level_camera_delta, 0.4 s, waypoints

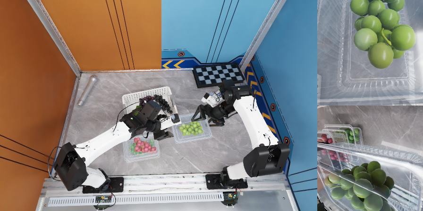R 185 750 345, -62 78 -11, 78 62 1, 96. L 47 790 325, 70 70 11, 15 1 -99, 60. Camera 976, -1 86 50, 100 1 0

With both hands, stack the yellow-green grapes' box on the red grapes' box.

R398462506512500512499 L429474463505511487501
